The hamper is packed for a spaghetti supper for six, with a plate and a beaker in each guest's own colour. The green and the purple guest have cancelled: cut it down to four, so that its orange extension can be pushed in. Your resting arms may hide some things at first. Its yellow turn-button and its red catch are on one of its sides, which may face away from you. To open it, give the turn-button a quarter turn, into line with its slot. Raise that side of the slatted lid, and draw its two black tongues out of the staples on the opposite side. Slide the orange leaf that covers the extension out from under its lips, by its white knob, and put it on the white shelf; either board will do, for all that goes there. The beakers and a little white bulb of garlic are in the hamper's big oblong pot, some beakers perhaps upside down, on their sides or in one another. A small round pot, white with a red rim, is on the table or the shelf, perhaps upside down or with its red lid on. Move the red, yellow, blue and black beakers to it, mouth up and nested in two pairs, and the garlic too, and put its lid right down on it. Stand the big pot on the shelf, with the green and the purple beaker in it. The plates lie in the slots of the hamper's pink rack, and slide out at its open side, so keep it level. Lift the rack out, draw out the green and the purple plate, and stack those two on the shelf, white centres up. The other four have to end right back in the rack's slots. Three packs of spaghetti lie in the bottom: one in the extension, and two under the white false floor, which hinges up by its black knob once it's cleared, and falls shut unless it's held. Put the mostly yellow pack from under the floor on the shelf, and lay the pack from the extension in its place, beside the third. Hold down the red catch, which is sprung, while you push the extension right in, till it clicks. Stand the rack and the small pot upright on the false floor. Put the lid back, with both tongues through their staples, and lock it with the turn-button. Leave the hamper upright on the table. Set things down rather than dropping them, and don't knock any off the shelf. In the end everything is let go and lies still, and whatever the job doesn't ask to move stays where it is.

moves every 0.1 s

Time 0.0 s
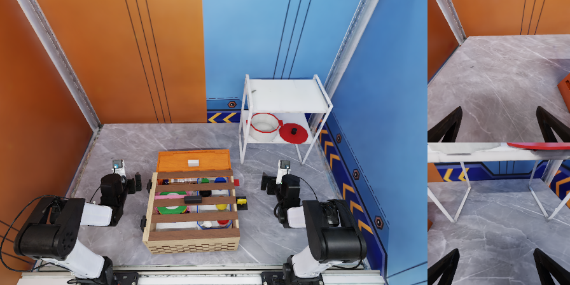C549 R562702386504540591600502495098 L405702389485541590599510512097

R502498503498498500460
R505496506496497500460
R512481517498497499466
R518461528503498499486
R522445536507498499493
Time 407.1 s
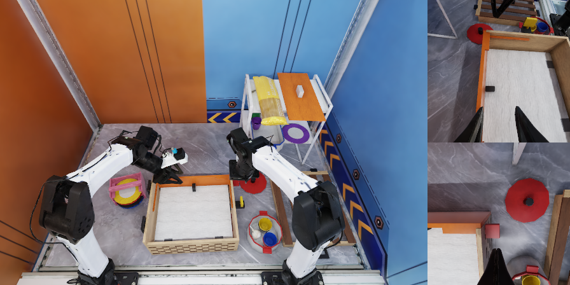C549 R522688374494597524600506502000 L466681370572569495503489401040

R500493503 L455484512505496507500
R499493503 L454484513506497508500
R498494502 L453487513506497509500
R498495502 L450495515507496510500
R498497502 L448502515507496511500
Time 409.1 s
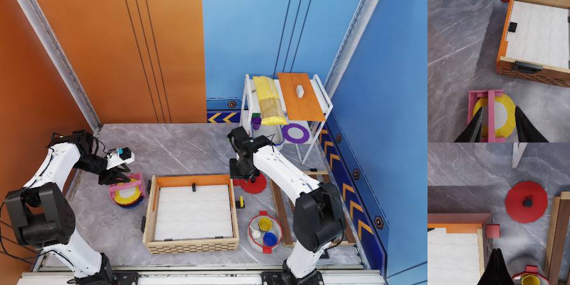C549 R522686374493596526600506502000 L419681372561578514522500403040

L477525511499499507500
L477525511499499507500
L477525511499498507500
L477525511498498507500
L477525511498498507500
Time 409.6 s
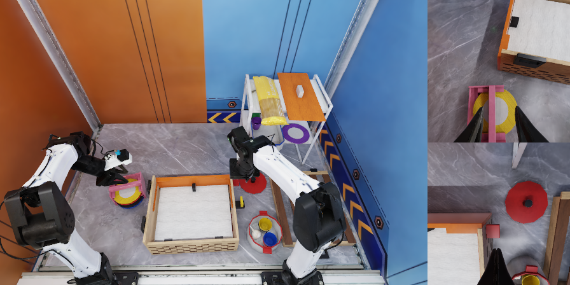C549 R522686374493596526600506502000 L417682372560579514523500403040

L478524511499499507500
L478523511499498507500
L479523510498498507500
L480523510498498506500
L481522510498499506500
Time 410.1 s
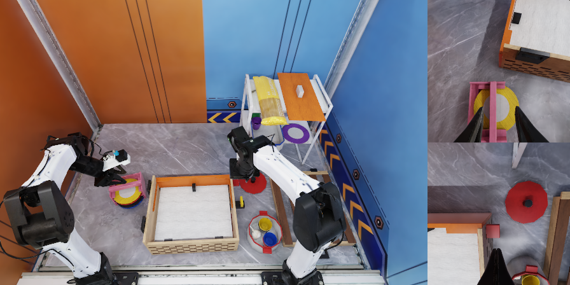C549 R522686374493596526600506502000 L414683372559579515525500403040

L483522510498499506500
L484521510498499506500
L484521510499499506500
L484521510499499506500
L486518509499499505500
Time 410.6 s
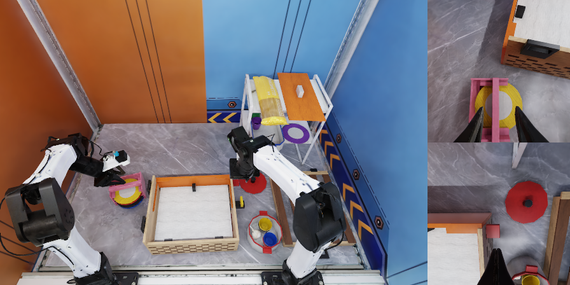C549 R522686374493596526600506502000 L412687373557581514525499403040

L490511506499500504500
L495504503
L498500502
L499497502
L500497502
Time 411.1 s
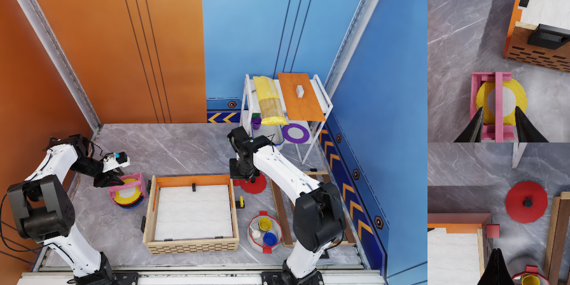C549 R522686374493596526600506502000 L410690374555583513525499403040

L500497502
L500497501
L501498501
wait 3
L500507504502499500500
L499514508504499501500
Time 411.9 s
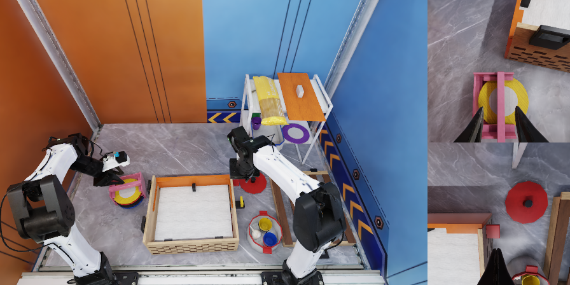C549 R522686374493596526600506502000 L410689375554583515525501403040

L499520507504499501500
L500524502
L501523500
L501521500
L501519500
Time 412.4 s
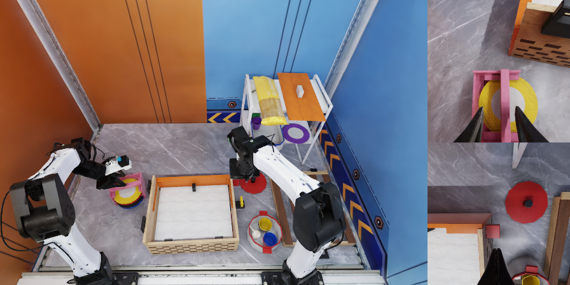C549 R522686374493596526600506502000 L409696376554583517525504403040

L501517499499499499500
L501513499
L502512498
L503513496
L503511495
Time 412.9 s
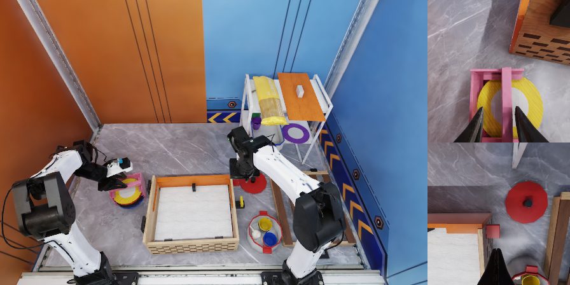C549 R522686374493596526600506502000 L409699376554583517525504403040

L503511494497499498500
L503510493496499498500
L503510493496499498500
L503508493497499498500
L503507493497499498500
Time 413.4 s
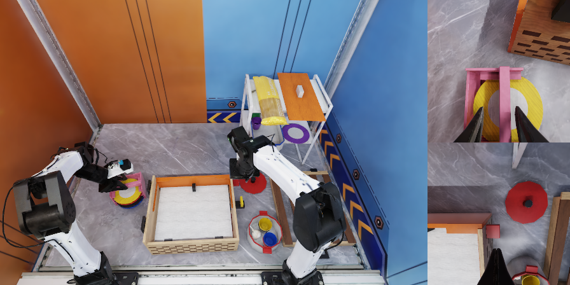C549 R522686374493596526600506502000 L410701376554583516525502403040

L503506494
L503505495
L503505495
L503504496
L502503498
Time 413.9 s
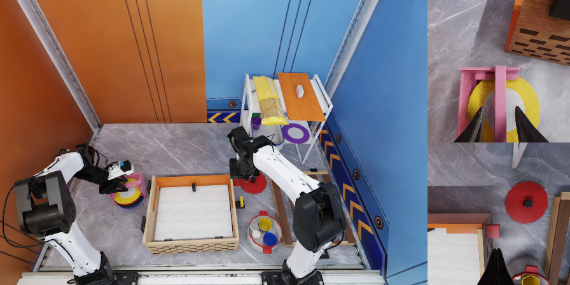C549 R522686374493596526600506502000 L410702374554583514525500403040

hold
hold
hold
hold
L500499500501500500460
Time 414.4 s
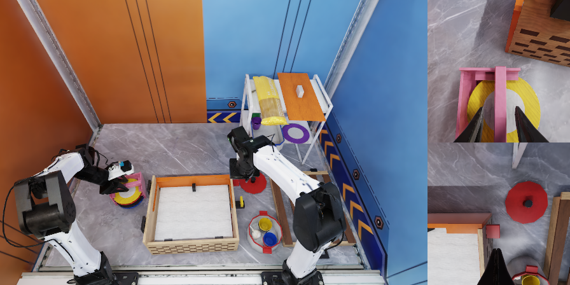C549 R522686374493596526600506502000 L410702374555582514526499403040

L500500499500500500460
L500500499500500500483
L500499500500500501487
L500499500500500501487
L500499500500500501487
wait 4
L501485494498500499490
L504471489495500498490
L505456492496498497490
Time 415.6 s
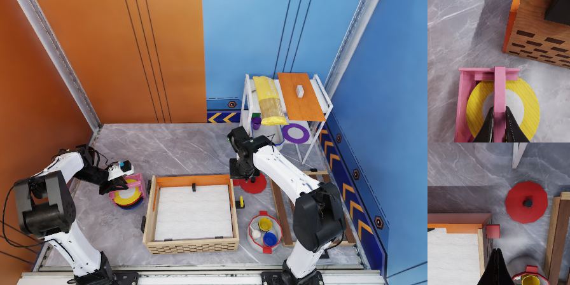C549 R522686374493596526600506502000 L411702373555582512526497404014

L506441498498496497490
L509432510501489499490
L513428516501484499490
L517430518501481500490
L517433517500480501490
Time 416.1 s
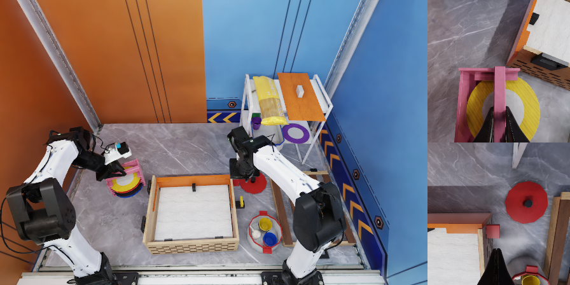C549 R522686374493596526600506502000 L414681377553583518541493409014

L517434515501482501490
L518433513502484501490
L526433503505492500490
L534435493507500500490
L537447480507507499490
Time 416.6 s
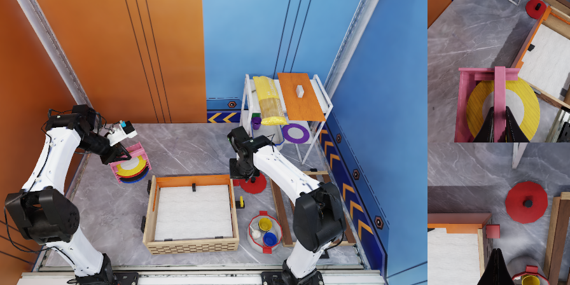C549 R522686374493596526600506502000 L424662380550583523550493414014

L537456472507512500490
L529465473507512500490
L528470472508514499490
L528473471509516499490
L526475473510516499490
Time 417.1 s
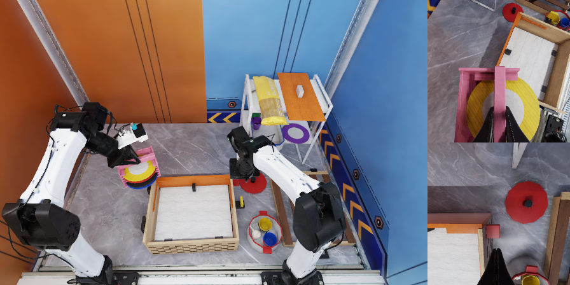C549 R522686374493596526600506502000 L436655369553584514537493407014

L529477469509517498490
L530480468507517497490
L525483475506514497490
L526483479507514496490
L528483481509514496490
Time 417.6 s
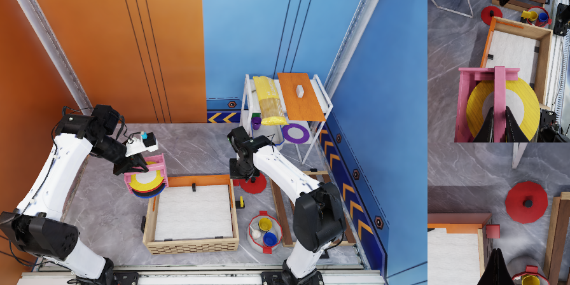C549 R522686374493596526600506502000 L445652359554584506521494402014

L532485484511514495490
L534486486512514494490
L531490493511511494490
L529492499510508493490
L526496502509506493490
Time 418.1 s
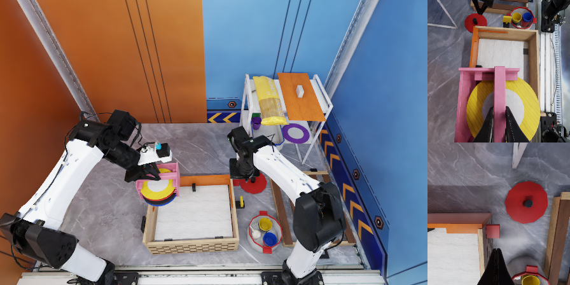C549 R522686374493596526600506502000 L455654353555583500507496400014

L524497504509504493490
L521496505509503494490
L518495507510503494490
L515495508510502495490
L513495509509502495490
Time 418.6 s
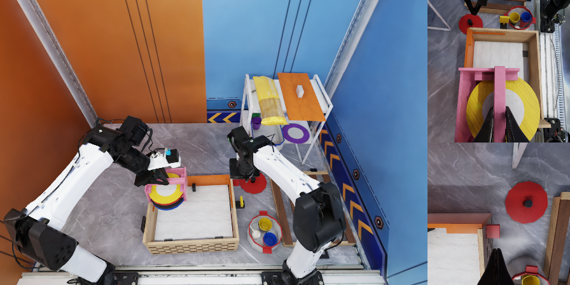C549 R522686374493596526600506502000 L461660352556583498504495400014

L510491508509501495490
L509491509509501496490
L509492508509501496490
L508492507508502497490
L507493505507502497490
